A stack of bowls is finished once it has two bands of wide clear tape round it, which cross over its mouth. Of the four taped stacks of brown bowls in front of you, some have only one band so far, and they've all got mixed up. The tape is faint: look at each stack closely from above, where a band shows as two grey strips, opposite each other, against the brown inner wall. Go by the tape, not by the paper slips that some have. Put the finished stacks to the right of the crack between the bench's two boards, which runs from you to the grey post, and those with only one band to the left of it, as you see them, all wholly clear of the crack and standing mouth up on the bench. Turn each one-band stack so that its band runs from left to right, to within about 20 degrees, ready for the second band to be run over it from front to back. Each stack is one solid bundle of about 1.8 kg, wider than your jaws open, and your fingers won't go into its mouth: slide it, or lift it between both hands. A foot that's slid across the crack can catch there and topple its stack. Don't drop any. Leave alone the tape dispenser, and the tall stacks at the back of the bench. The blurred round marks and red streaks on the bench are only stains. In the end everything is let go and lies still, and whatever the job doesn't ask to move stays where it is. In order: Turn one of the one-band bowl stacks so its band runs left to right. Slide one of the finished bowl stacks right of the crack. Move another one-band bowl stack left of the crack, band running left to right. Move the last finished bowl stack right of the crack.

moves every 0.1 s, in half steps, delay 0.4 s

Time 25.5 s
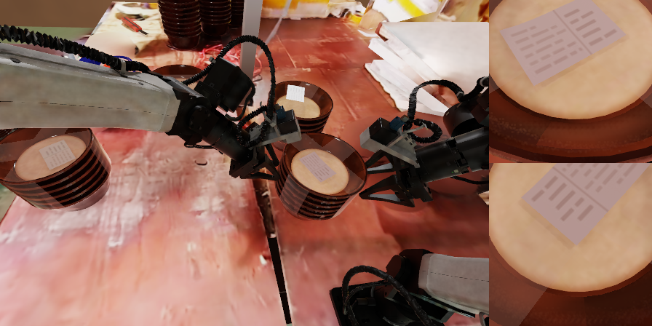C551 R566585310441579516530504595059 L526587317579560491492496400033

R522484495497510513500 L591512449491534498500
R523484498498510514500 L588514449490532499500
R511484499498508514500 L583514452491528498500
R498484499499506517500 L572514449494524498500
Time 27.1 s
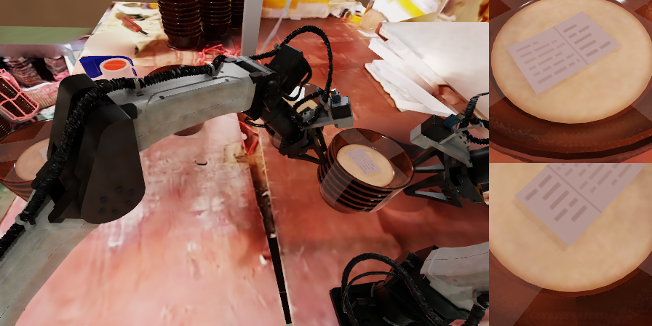C551 R588584312449582527548501588059 L551585326579556477471500404033

R501490477492508503500 L462488499495492512500
R496492480493504502500 L464488499495492512500
R491492482493502502500 L463496497494492513500
R489494482495500503500 L467504496493492515500
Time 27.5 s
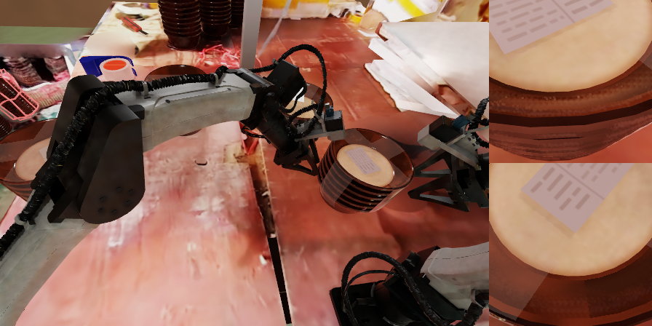C551 R590583310448581528552504585059 L548592324576559473471494404033

R490494484493500502500 L468508494493492515500
R490494484493500502500 L468508494493492515500
R490494484493500502500 L468508494493492515500
R492496485 L471506497494494513500
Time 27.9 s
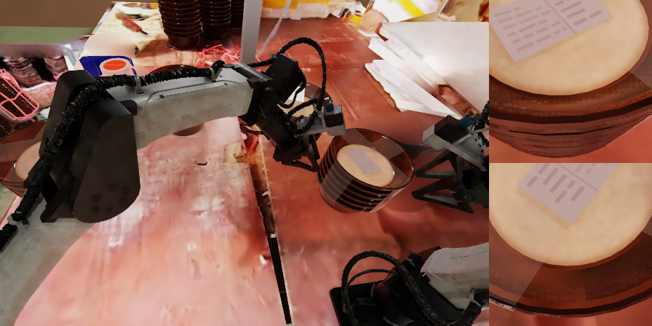C551 R591583309449581529554504584059 L548589324577559474472495404033

R495496488 L477506499495494512500
R497498492 L483512499497494510500
R498500496 L490514497497496510500
L497512497498498506500
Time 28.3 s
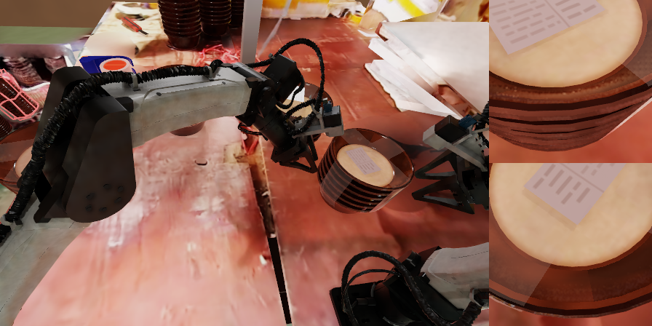C551 R590583308448581528554506584059 L546589323576559474472493404033

L501504498
L504502501
L506500500
L506500500
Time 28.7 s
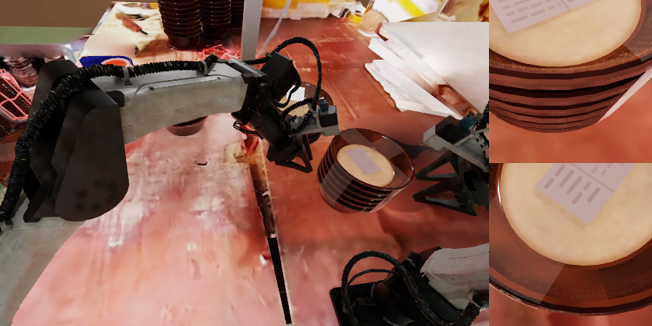C551 R589582307448581527554507584059 L544590323574562475475491404033

L504500501
L504500501
L504500501
L504500501
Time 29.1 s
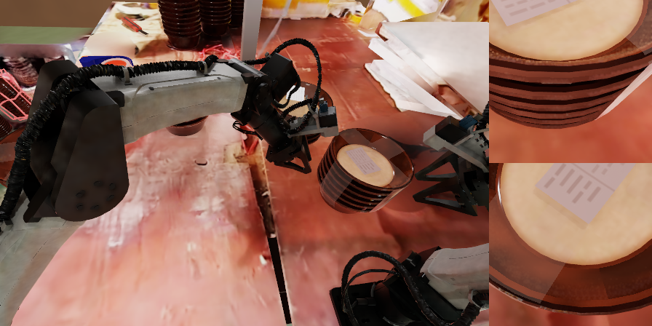C551 R590582307448581526554508584059 L543590323574563475476490404033

L504500501
L503502500
L501506498
L501508498
L501508498
R502480501506506492500 L501478498498498499500
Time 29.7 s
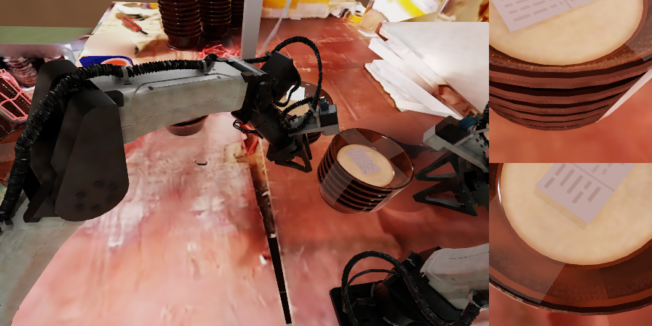C551 R590582307448581526554508584059 L544589324574563476476491403033

R502460501510512485500 L500450500500496497500
R503432503518520476505 L501410498501494493526
R505414504522526471505 L498380499502494491526
R494412508516518469500 L489366507505492491513
R480420512509508471500 L480362514508490491500
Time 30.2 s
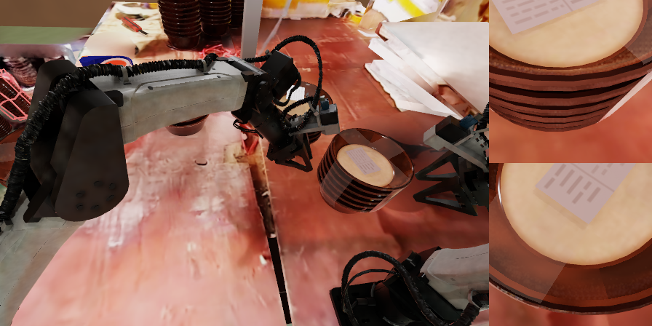C551 R589581307451582529556504583059 L544588324574562476476491403033

R464448514495490475500 L468398522507488495500
R459470515487480476500 L457434535507484501500
R460488513480476475500 L450458547509482502500
R464492514481476470500 L450464552512482502500
